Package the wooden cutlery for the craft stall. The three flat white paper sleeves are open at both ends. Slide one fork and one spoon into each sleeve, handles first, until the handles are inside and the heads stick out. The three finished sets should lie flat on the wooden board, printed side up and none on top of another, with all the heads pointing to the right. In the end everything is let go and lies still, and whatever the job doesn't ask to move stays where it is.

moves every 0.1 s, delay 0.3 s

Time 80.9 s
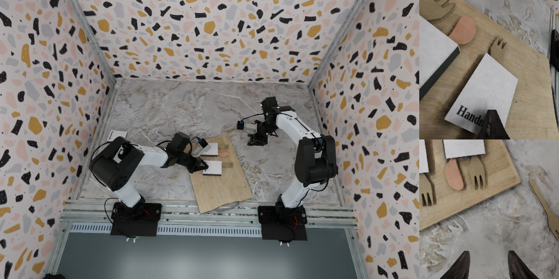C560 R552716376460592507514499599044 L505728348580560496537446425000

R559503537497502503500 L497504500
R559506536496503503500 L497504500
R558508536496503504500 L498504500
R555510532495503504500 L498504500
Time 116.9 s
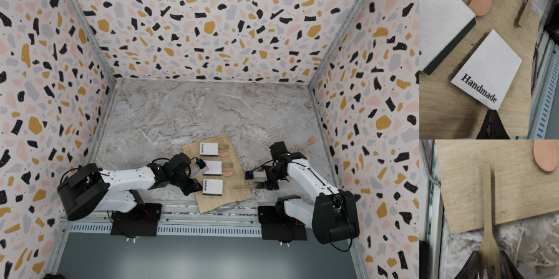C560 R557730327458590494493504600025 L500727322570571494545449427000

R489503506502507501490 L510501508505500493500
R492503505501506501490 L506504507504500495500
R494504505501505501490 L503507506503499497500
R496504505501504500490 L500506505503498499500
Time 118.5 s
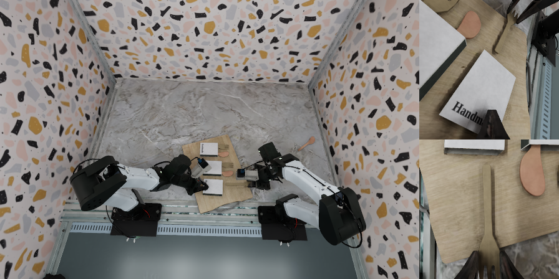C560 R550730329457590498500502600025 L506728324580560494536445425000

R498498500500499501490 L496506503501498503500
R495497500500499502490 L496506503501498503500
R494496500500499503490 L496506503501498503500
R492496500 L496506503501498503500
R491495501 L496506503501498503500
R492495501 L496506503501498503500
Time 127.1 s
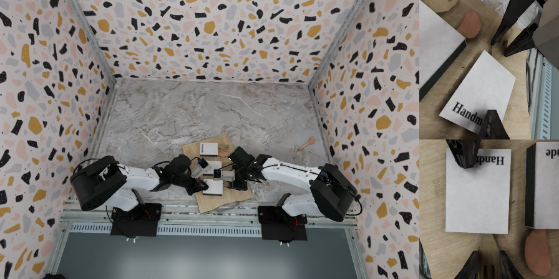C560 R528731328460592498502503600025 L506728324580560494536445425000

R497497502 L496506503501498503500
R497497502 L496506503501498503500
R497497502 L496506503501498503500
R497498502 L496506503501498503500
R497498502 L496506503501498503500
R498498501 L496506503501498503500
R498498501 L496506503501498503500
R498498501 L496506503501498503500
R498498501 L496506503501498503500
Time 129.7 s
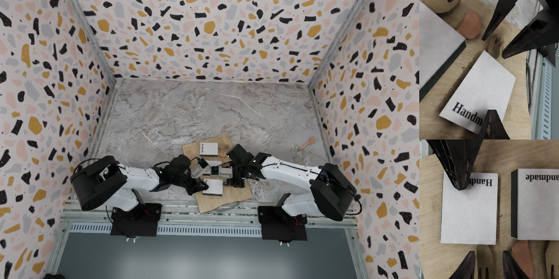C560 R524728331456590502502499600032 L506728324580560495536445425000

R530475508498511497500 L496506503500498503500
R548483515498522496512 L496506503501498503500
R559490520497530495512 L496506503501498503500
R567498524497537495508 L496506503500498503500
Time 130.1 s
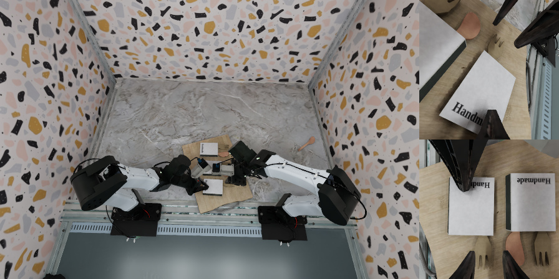C560 R526721332455589504505499600032 L506728324580560495536445425000

R572506525496541494500 L496506503500498504500
R574514524495542494500 L496506503500498504500
R573516524494543495500 L496506503500498504500
R572516524495543496500 L496506503500498504500
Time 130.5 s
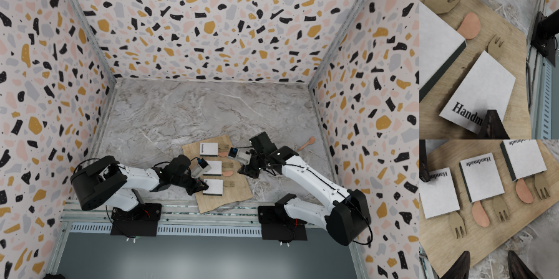C560 R542713343456587521538496593044 L506728324580559495536445425000

R570514525496543497500 L496506503500498503500
R568513527498543498500 L496506503500498504500
R567513530499543498500 L496506503500498504500
R568513532499544499500 L496506503500498503500
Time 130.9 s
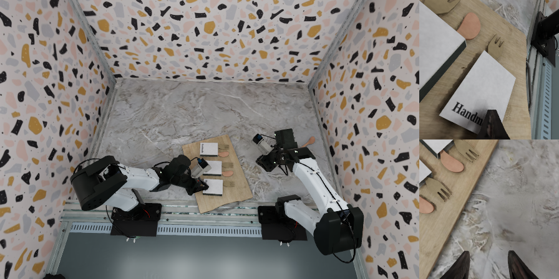C560 R562713352469588536572497569044 L506728324580559495536445425000

R569512534500544499500 L496506503500498503500
R570508537501545499500 L496506503500498504500
R571504541503546498500 L496506503500498504500
R572503542505547497500 L496506503500498504500
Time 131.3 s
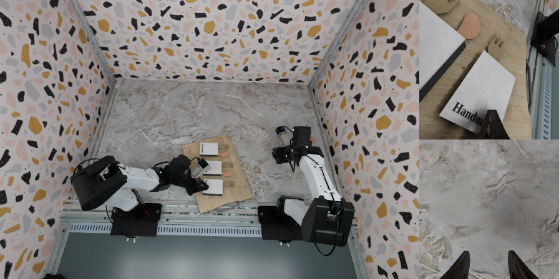C560 R585717361490588546597499525044 L506728324580559495536445425000

R573505540505548497500 L496506503500498503500
R571508536504547497500 L496506503500498503500
R570509534504547497500 L496506503500498504500
R562509528503542497500 L496506503500498504500
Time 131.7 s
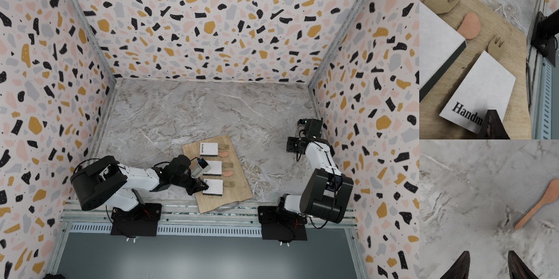C560 R606719373510588546598500480044 L506728324580559495536445425000

R556510523502538497500 L496506503500498504500
R545510515501527497500 L496506503500498504500
R538511510500518497500 L496506503500498504500
R525510502499511497500 L496506503500498503500
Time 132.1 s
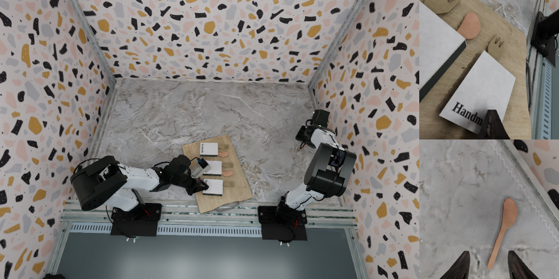C560 R624722384528587541582501442044 L506728324580559495536445425000

R516508498498507497500 L496506503500498503500
R510506497497505497500 L496506503500498504500
R508505496497504497500 L496506503500498504500
R508506496497503497500 L496506503500498504500
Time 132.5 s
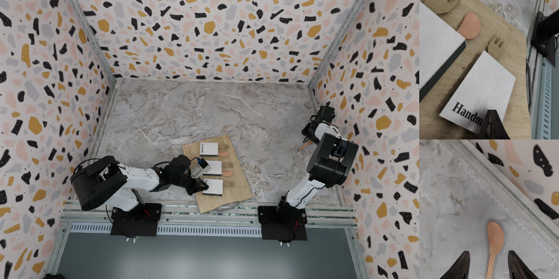C560 R633724389535586538571503429044 L506728324580559495536445425000

R507507495496503497500 L496506503500498504500
R506506496497502498500 L496506503500498503500
R505504497498502498500 L496506503500498504500
R503501498 L496506503500498504500
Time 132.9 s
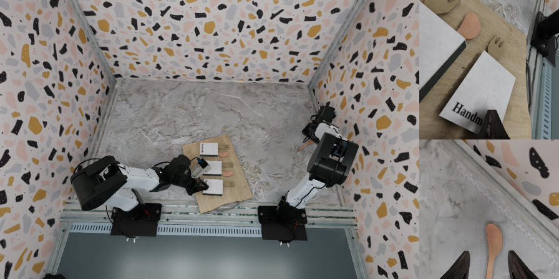C560 R634724389536586538570503428044 L506728324580559495536445425000

R502500499 L496506503500498504500
L496506503500498504500
L496506503500498504500
L496506503500498504500
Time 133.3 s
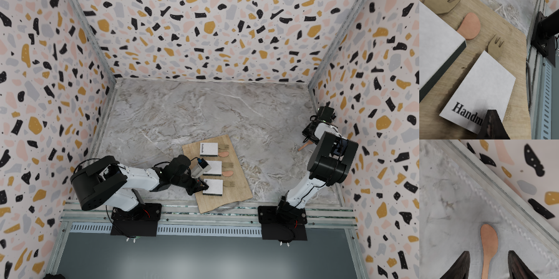C560 R635725388538586534568499427044 L506728324580559495536445425000

L496506503500498504500
R500508501500499501505 L496506503500498504500
R502515502499498501505 L496506503500498503500
R502522502499497501500 L496506503500498504500
R500526502499496502500 L496506503500498504500
R497522501499496502500 L496506503500498504500
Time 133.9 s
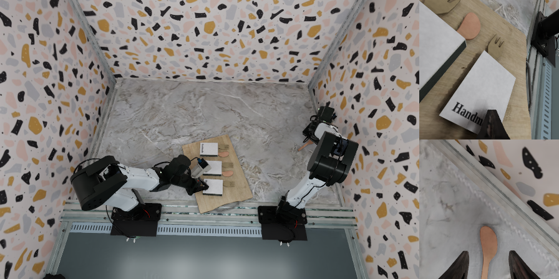C560 R636725388539585535568499426047 L506728324580559495536445425000

R496517501499496501500 L496506503500498504500
R495512500500496501500 L496506503500498503500
R495510499500496501500 L496506503500498504500
R495509498499496501500 L496506503500498504500
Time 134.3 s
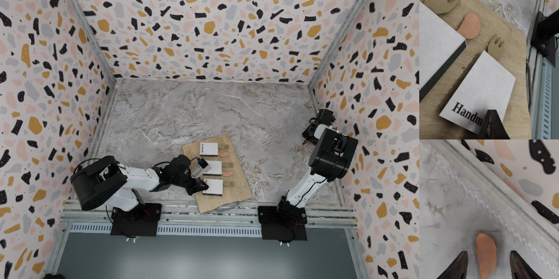C560 R638731389538586534567499426048 L506728324580559495536445425000

R495508498498496501500 L496506503500498504500
R495507497498497501500 L496506503500498504500
R495507497498497501500 L496506503500498504500
R495507497498497501500 L496506503500498504500
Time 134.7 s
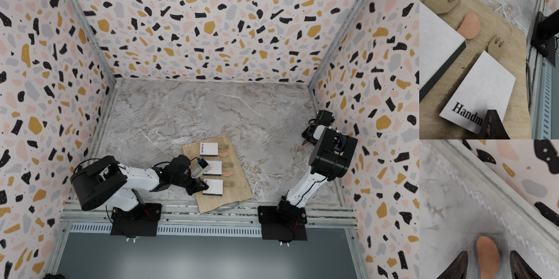C560 R638733389539585536568500427048 L506728324580559495536445425000

R495506497498497501500 L496506503500498504500
R496505498499498501500 L496506503500498503500
R497503499 L496506503500498504500
R498501500 L496506503500498504500
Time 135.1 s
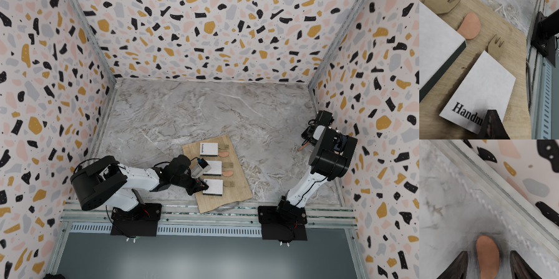C560 R637733389538585535569500427048 L506728324580559495536445425000

L496506503500498504500
L496506503500498504500
L496506503500498503500
R500499500500500500462 L496506503500498503500
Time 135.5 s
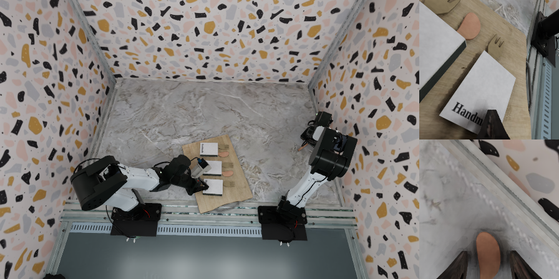C560 R637735389537586535570500428048 L506728324580559495536445425000

R500499500500500500462 L496506503500498504500
R500500500500500500479 L496506502500498504500
R500500500500500500486 L496506503500498504500
R500499500500500500486 L496506503500498504500
R500500500500500500486 L496506503500498504500
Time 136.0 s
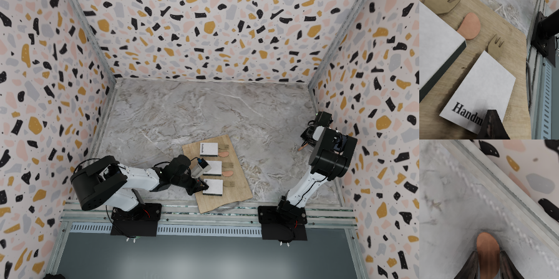C560 R637735389537586535570500428025 L506728324580559495536445425000

R499490499 L496506503500498504500
R497481499 L496506503500498504500
R487470496500507500490 L496506503500498504500
R479459493500515500490 L496506503500498504500
R462455491501524499490 L496506502500498504500
R451457486502532498490 L496506503500498504500
R440470475501540499490 L496506503500498504500
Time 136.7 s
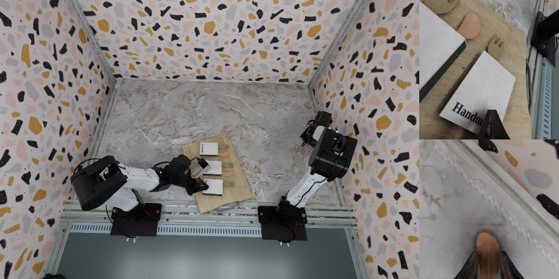C560 R635733387536587533569499427025 L506728324580559495536445425000

R436480466500547499490 L496506503500498504500
R439487463500549498490 L495506503500498504500
R443492462499550496490 L496506503500498504500
R455505463498547495490 L496506503500498504500
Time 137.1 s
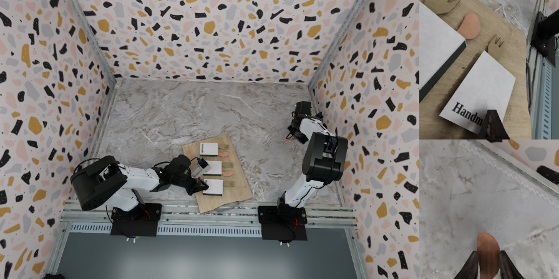C560 R615723387542587525551500414025 L506728324580559495536445425000

R463511462497543495490 L496506502500498504500
R479514468498533494490 L496506502500498504500
R490514476499524494490 L495506503500498504500
R499513484499515495490 L495506503500498504500
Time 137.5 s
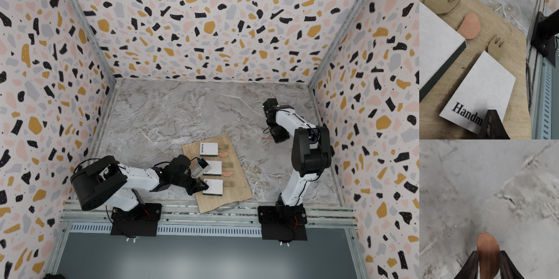C560 R593724383547588507515500401025 L506728324580559495536445425000

R502512488499509495490 L496506503500498504500
R503511489498505496490 L496506502500498504500
R503510491498503496490 L496506503500498504500
R502507493498502496490 L496506503500498504500
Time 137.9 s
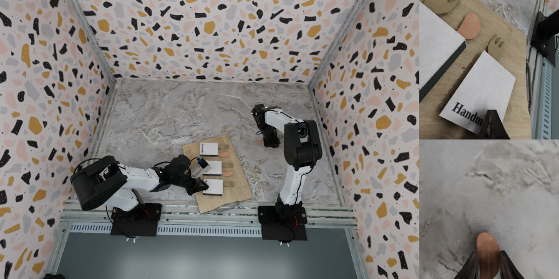C560 R588730378549587497493500400025 L506728324580559495536445425000

R502505493498501497490 L496506502500498504500
R502503492497501497490 L496506503500498504500
R503501492497500496490 L495506502500498504500
R503500492497500496520 L496506503500498504500
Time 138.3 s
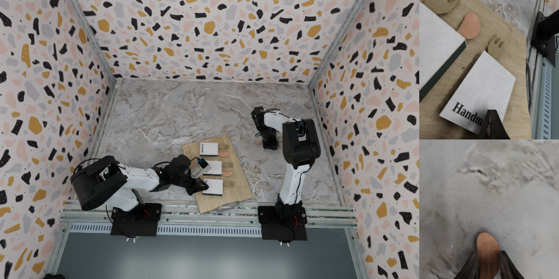C560 R588733378550587496490501400025 L506728324580559495536445425000

R503499492497500496520 L496506503500498504500
R503498491496500496515 L496506502500498504500
R503496491496500496500 L495506502500498504500
R503490491496500496500 L495506503500498504500
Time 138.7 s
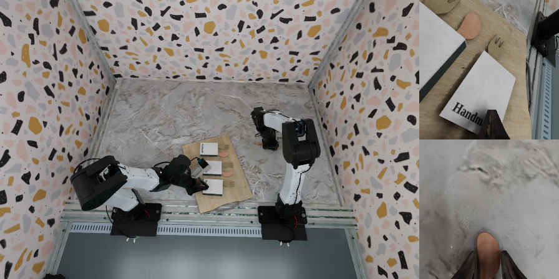C560 R588734378549587496490501400036 L506728324580559495536445425000

R504484493497501497500 L496506502500498504500
R504480495493494500500 L496506502500498504500
R503477498490488503500 L496506503500498504500
R502478499484477508500 L496506503500498504500
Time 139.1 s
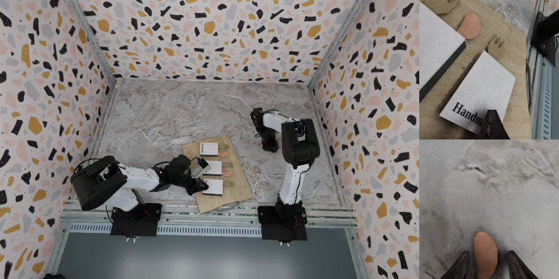C560 R588734376550586495490500400044 L506728324580559495536445425000

R501480498478469513500 L496506503500498504500
R501482497475463517500 L496506502500498504500
R500483497475459520500 L495506502500498504500
R498484496477455521500 L496506503500498504500
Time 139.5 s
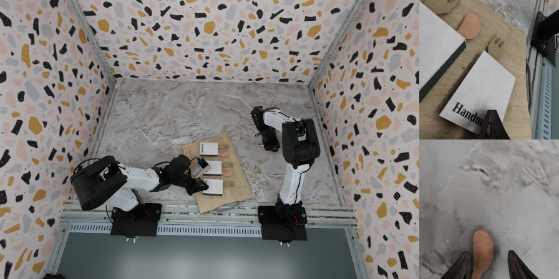C560 R587732376548587492503489401044 L506728324580559495536445425000

R497484496479453523500 L496506503500498504500
R496483498482452524500 L496506503500498504500
R496482500484451525500 L496506503500498504500
R496482501488450525500 L496506503500498504500
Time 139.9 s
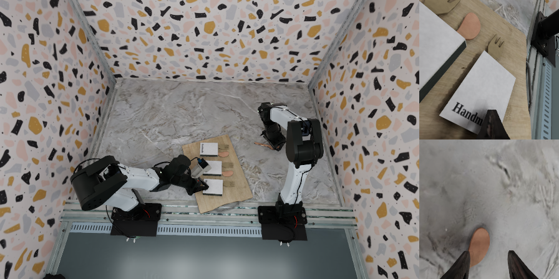C560 R588730376536592485541470414044 L506728324580559495536445425000

R495482500490450526500 L495506503500498504500
R495482500493449526500 L496506503500498504500
R494482501496449526500 L496506502500498504500
R494481502500449526500 L496506503500498504500
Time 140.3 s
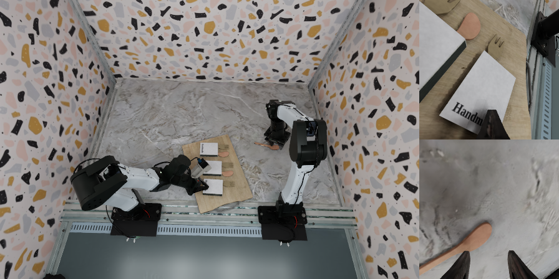C560 R588729375521596482579472446044 L506728324580559495536445425000

R494481503502449527500 L496506503500498504500
R494481503505448527500 L496506503500498504500
R494481503508448526500 L495506502500498504500
R494481503511448526500 L496506502500498504500
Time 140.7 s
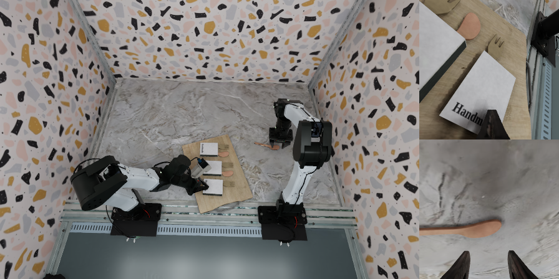C560 R588728375506598481599492489044 L506728324580559495536445424000

R494481503514448526500 L496506503500498504500
R495484502516449525500 L495506503500498504500
R495487502518449524500 L496506503500498504500
R494490502521449523500 L496506502500498504500
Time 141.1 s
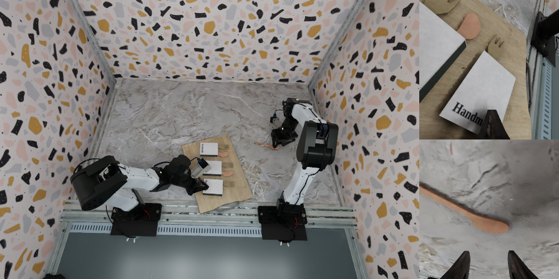C560 R589726375491598485593514535044 L506728324580559495536445424000

R493490504524449522500 L496506502500498504500
R493490505526452521500 L495506503500498504500
R492489506528455519500 L495506503500498504500
R493489506526461517500 L496506502500498504500
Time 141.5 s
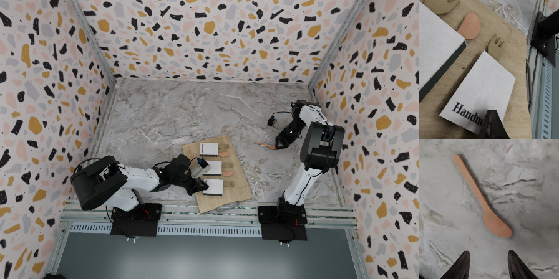C560 R590726374477597489564524574044 L506728324580559495536445424000

R493489506525466515500 L496506502500498504500
R493488506519476511500 L496506503500498504500
R493488505514485508500 L495506502500498504500
R493487505509492506500 L495506502500498504500
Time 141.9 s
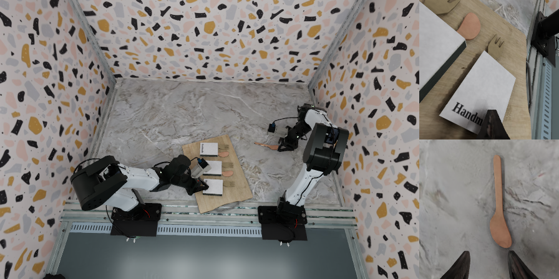C560 R590727374466594495530516594044 L506728324580559495536445424000

R494487504507496505500 L496506503500498504500
R495487503506498505500 L496506502500498504500
R495487503505499505500 L496506503500498504500
R496489502504500504500 L496506503500498504500
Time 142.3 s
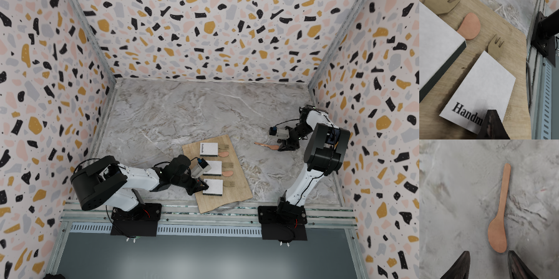C560 R590727375462592499511506599044 L506728324580559495536445424000

R497493500502500503500 L496506502500498504500
R498497499 L496506502500498504500
L495506503500498504500
R500500498 L495506503500498504500
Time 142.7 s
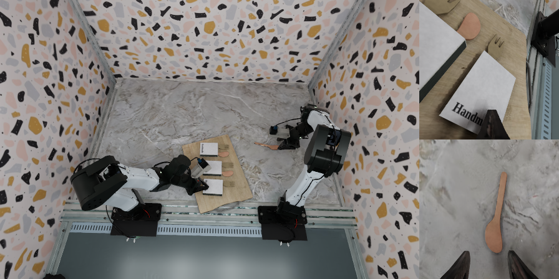C560 R589725376459591503509501600044 L506728324580559495536445424000

R501500498 L496506502500498504500
R501500498 L496506502500498504500
L496506503500498504500
L495506503500498504500
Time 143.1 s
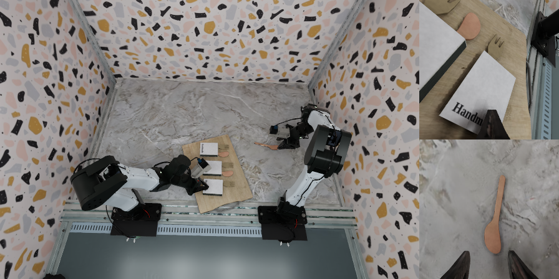C560 R588724376458590503509501600044 L506728324580559495536445424000

L496506503500498504500
L496506502500498504500
L496506502500498504500
R495505505500500499506 L496506503500498504500
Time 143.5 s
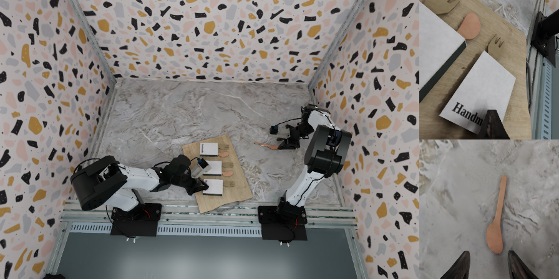C560 R588724375457590502509502600044 L506728324580559495536445424000

R490509510500501499505 L495506502500498504500
R491518510 L496506502500498504500
R493526509 L496506503500498504500
R496529506 L496506503500498504500
R497528503 L495506502500498504500
R497521504 L495506502500498504500
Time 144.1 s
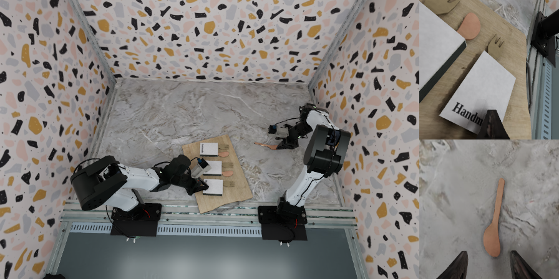C560 R587725377458591503509500600048 L506728324580559495536445424000

R498516504 L496506502500498504500
R497515502 L496506502500498504500
R497515500 L496506503500498504500
R497515499 L496506502500498504500
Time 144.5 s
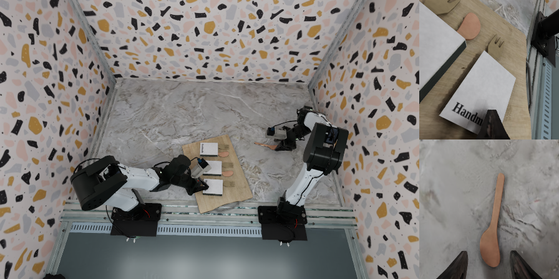C560 R587730378458591504510500600048 L506728324580559495536445424000

R497514500 L496506503500498504500
R497513500 L496506502500498504500
R496512499 L496506502500498504500
R496512499 L495506503500498504500
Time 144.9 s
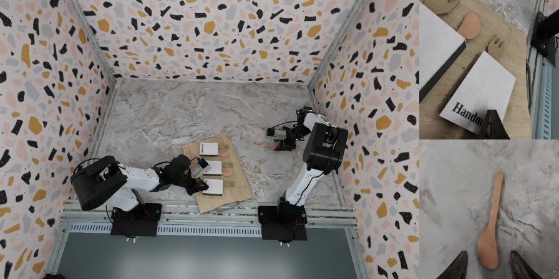C560 R587731378458591505510499600048 L506728324580559495536445424000

R496512499 L495506503500498504500
R497509499 L496506502500498504500
R499505500 L496506502500498504500
L495506502500498504500
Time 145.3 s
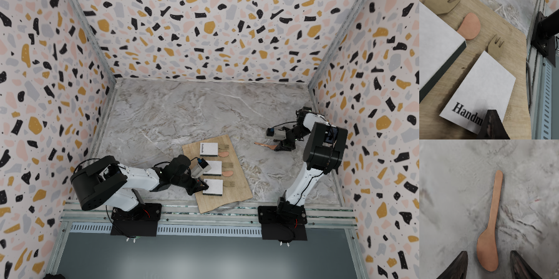C560 R587732378458591504510500600048 L506728324580559495536445424000

L496506502500498504500
L496506503500498504500
L496506503500498503500
L496506502500498504500
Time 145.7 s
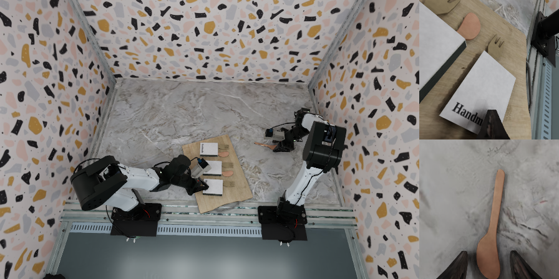C560 R586734378458591503510501599048 L506728324580559495536445424000

R500501499 L496506502500498504500
R500503499 L495506503500498504500
R500503499500500500461 L496506503500498504500
R500502500500500500461 L496506502500498504500
R500501500500500500478 L495506502500498504500
R501501501500500500485 L495506502500498504500
R500500501500500500485 L496506503500498504500
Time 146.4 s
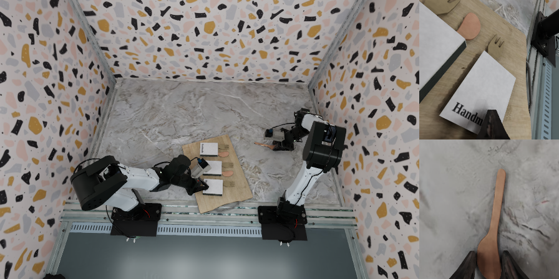C560 R586735378458591503510501599031 L506728324580559495536445424000

R500500501500500500485 L496506502500498504500
R500491499 L496506502500498504500
R499481497 L495506503500498504500
R496469487 L495506503500498504500
R493457478501499499490 L496506502500498504500
R487452460502498499490 L495506502500498504500
R481456442501497499490 L495506503500498504500
